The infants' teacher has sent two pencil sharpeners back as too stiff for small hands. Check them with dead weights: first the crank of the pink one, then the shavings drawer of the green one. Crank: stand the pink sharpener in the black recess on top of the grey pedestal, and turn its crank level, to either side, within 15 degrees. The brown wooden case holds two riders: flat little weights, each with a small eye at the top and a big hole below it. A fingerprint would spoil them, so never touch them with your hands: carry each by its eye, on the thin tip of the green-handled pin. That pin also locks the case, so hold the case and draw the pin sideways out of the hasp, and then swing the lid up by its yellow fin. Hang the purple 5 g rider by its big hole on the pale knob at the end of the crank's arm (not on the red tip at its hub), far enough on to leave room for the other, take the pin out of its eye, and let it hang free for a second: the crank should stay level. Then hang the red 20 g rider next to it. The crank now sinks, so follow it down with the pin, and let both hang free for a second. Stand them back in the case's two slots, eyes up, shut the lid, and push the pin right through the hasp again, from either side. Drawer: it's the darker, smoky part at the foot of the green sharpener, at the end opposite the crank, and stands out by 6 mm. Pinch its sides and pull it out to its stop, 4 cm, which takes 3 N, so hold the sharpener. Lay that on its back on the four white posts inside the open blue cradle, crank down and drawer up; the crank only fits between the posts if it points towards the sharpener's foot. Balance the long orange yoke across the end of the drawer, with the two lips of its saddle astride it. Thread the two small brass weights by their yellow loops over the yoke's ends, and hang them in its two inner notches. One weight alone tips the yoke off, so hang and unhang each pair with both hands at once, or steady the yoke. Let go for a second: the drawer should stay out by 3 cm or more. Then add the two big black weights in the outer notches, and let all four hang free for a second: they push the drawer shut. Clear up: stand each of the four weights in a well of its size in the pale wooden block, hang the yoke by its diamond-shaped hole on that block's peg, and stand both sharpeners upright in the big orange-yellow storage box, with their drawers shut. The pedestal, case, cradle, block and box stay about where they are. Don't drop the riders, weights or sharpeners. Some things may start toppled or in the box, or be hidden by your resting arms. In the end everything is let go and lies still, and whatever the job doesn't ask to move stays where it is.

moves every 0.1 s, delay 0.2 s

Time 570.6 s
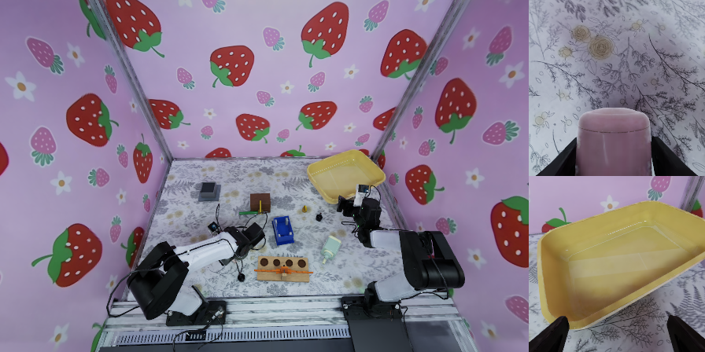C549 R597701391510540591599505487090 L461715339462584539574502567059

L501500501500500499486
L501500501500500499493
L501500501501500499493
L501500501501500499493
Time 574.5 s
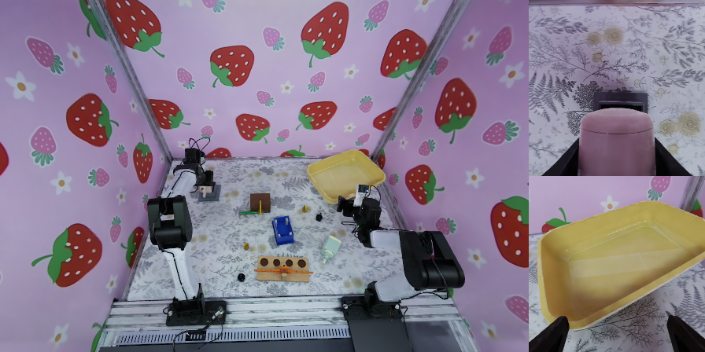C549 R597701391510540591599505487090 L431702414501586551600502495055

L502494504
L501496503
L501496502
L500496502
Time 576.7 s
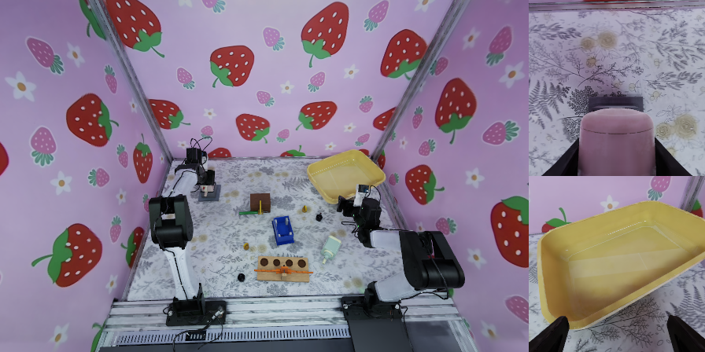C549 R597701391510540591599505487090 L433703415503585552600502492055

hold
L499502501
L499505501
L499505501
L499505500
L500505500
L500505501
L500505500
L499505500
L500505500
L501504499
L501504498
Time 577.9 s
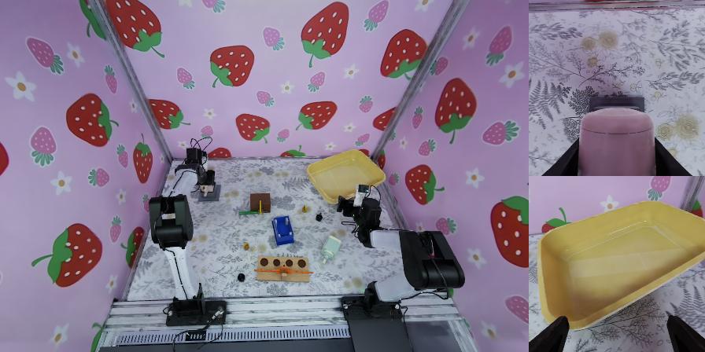C549 R597701391510540591599505487090 L433703416502585552600502492055

L501503498
L500502498
hold
hold
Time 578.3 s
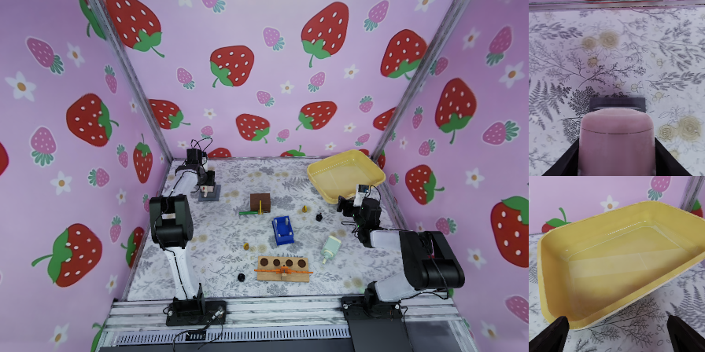C549 R597701391510540591599505487090 L433704416502585552600503492055

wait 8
L501502499
L501503499
L500504499
L500504499
L500504499
L500504498
L500504498
L500504498
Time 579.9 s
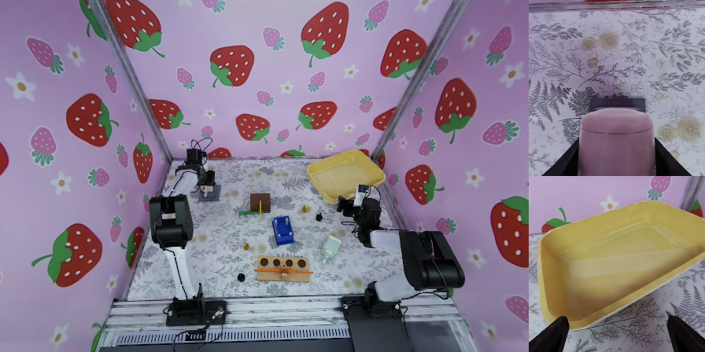C549 R597701391510540591599505487090 L433704416502585553600503492055

L501504498
L500504497
L500504497
L500504497
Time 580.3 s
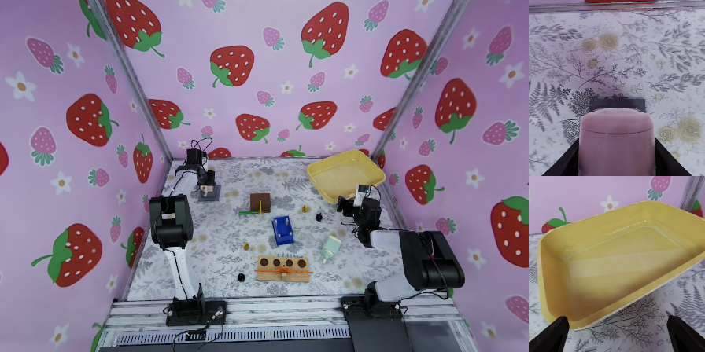C549 R597701391510540591599505487090 L433704416502585553600503492055

L501504497
L500504497
L500504497
L500504497
L500504497
L500504497499499499524
L500504498499499499524
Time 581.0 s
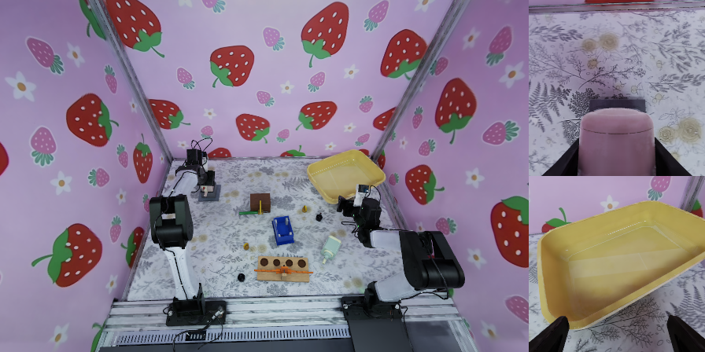C549 R597701391510540591599505487090 L433704416502584554600503492055

L501501499499500499516
L500491507
L500489509504500500500
L500488509504500500500
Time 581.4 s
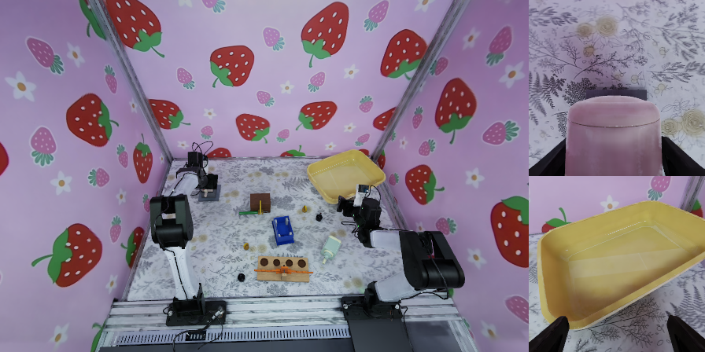C549 R597701391510540591599505487090 L433708413502587549600502492077

L500490508504500500500
L500493506503500500500
L500496504
L500497503
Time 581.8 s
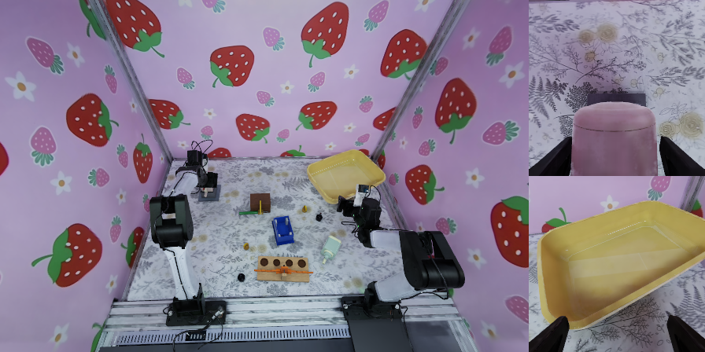C549 R597701391510540591599505487090 L433706414502586551600502492077

L499497503
L500498502
hold
hold
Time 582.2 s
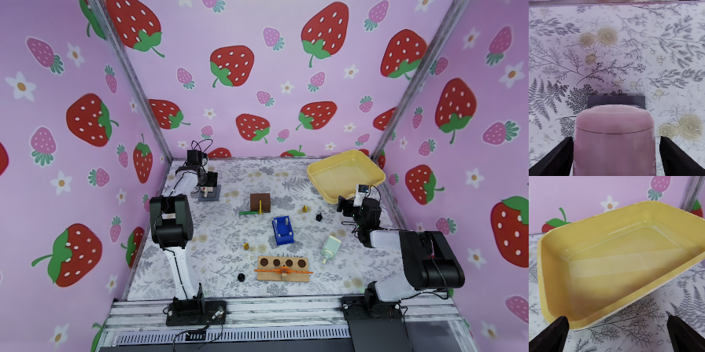C549 R597701391510540591599505487090 L433705415502586552600502492077

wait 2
L499487497502499500500
L499473495504499500500
L497459492505499500500
L495446490506499500500
L488438487507499500493
L482440485506499501493
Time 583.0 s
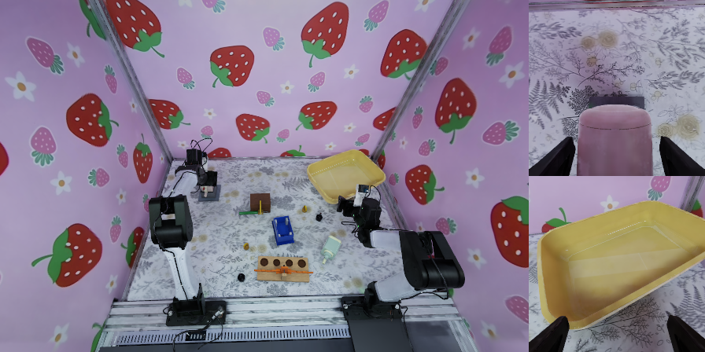C549 R597701391510540591599505487090 L433702415502585553600502492077

L471454489507500502486
L465468495508503504486
L461490499511507506486
L459502503516510509486
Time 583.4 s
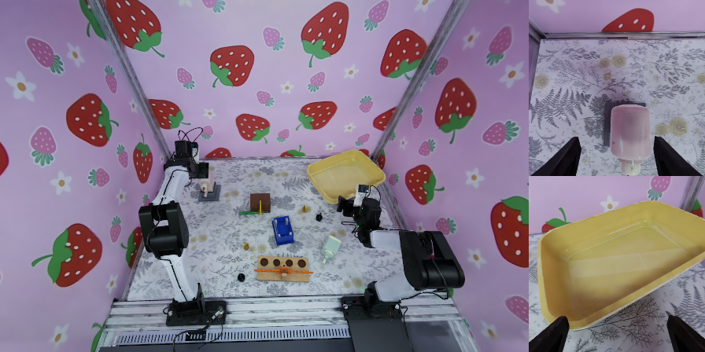C549 R597701391510540591599505487090 L426686414501579561600503494063

L467510498523513512486
L476507496529515515486
L492498488535516518486
L503487484539516521486
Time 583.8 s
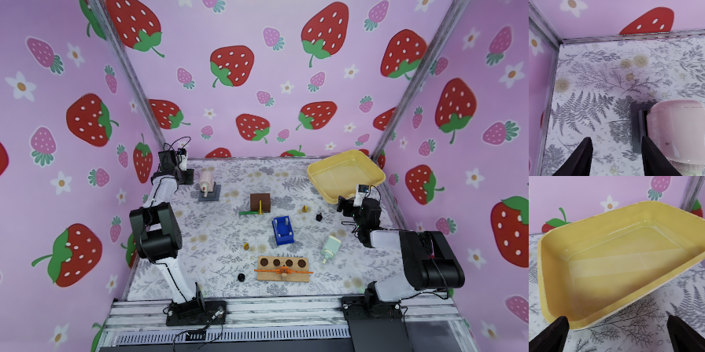C549 R597701391510540591599505487090 L413694412500573568599509490042

L522487477539515521486
L535489475538514521486
L538502476531510517487
L538513478524508514490
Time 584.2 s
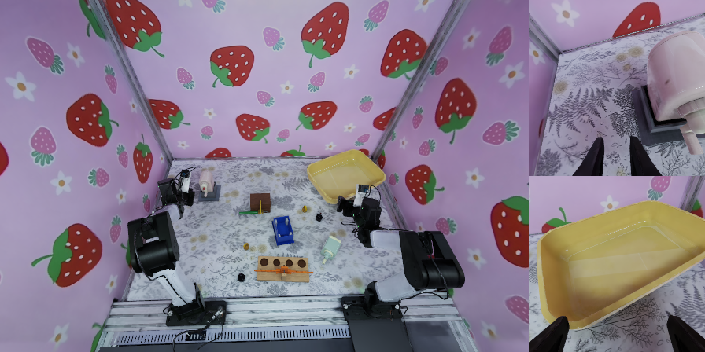C549 R597701391510540591599505487090 L415706402502556583595525481020

L525505488519504511492
L512502491515500508495
L501490497512498506500
L497487499510497505500
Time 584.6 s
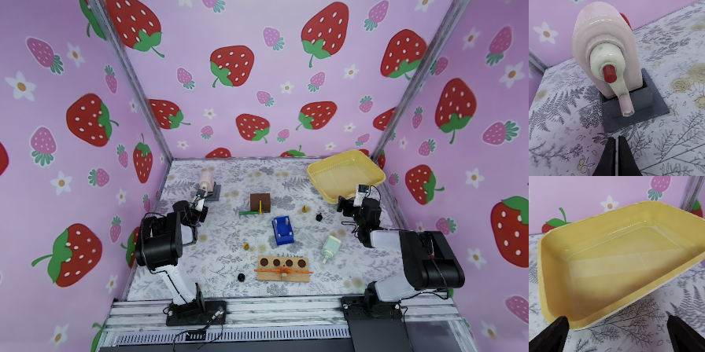C549 R597701391510540591599505487090 L427715394507542590590537476001

L497491498506498504500
L499498496502498503500
L500503494
L500504494
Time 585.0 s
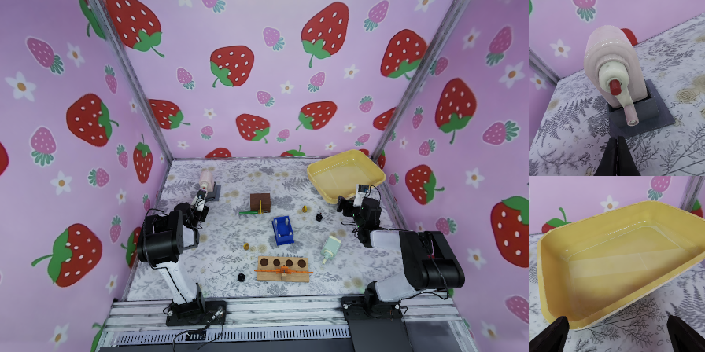C549 R597701391510540591599505487090 L427711396504533594589542481000

L499504494
L499501497
hold
hold
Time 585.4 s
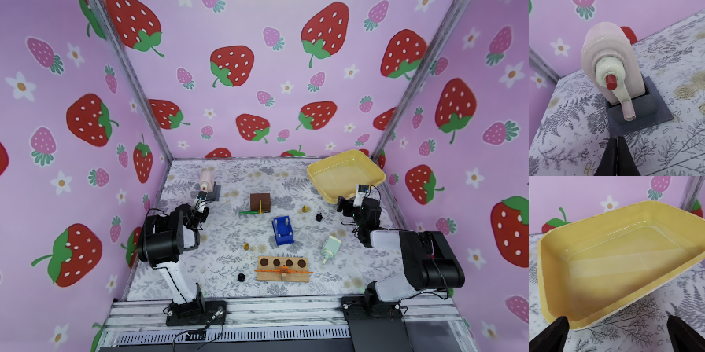C549 R597701391510540591599505487090 L427712395503534594588543481000

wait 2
L500494507502500500500
L499489515503500500500
L498489521503500498500
L498491526503499496500
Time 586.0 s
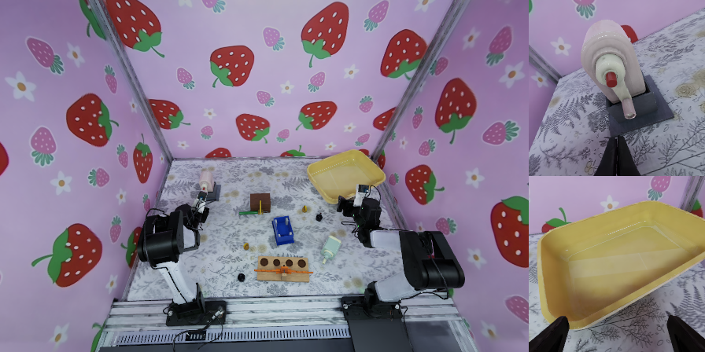C549 R597701391510540591599505487090 L427712395503534594588544482000

L501500523500497490500
L504508519498495484500
L507507514498493476500
L507505511499491470500
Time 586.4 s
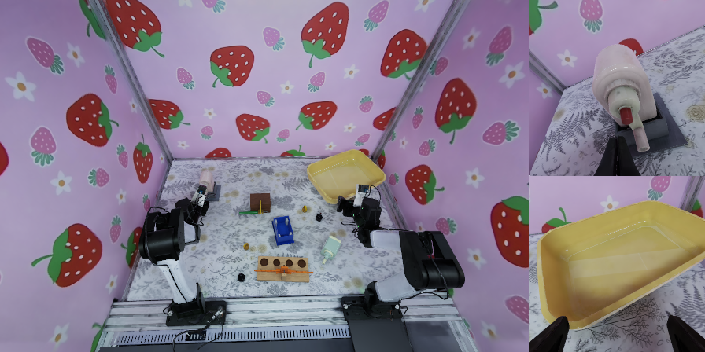C549 R597701391510540591599505487090 L427708402503529596589542485000

L509507504498490465500
L510509500497489462500
L511503498498488460500
L511499497498488459500
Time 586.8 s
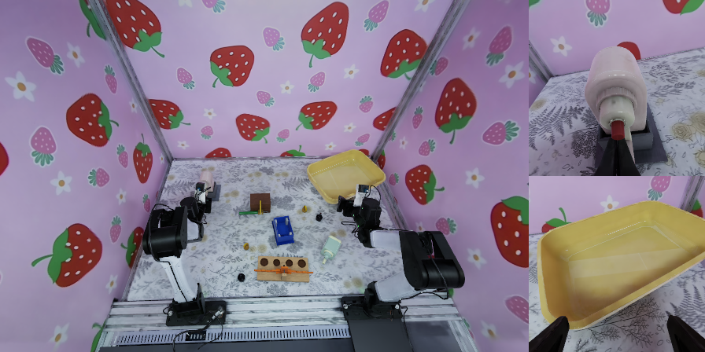C549 R597701391510540591599505487090 L431709404503529596598518491000

L511496496499488459500
L510491498500488459500
L510487499500488459500
L509487501500488458500
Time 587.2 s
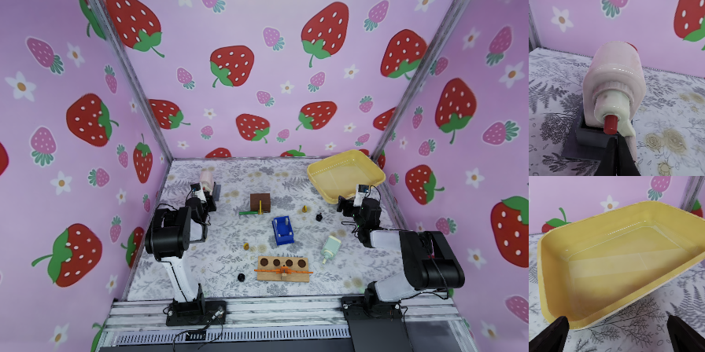C549 R597701391510540591599505487090 L436709403504529596598482502000

L508486501500488458500
L507486503500488459500
L507488502499488459500
L507490501498489460500
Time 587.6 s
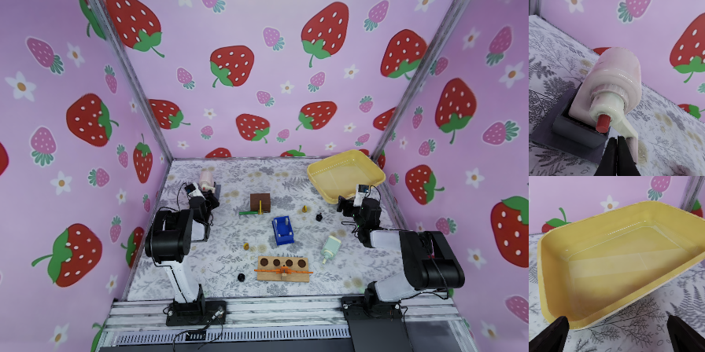C549 R597701391510540591599505487090 L441705403503526596584447512000

L506495501497489463500
L505499500496490466500
L503500501497492474500
L501497502498493480500
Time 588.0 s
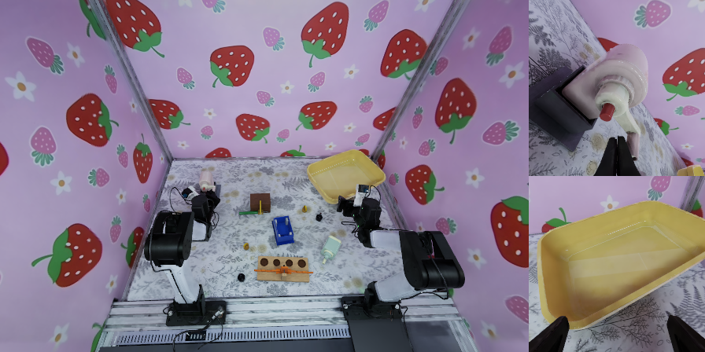C549 R597701391510540591599505487090 L444704403503528596559422521000

L499495503500495487500
L499493503500497492500
L499493504501498496500
L499493504501498497500
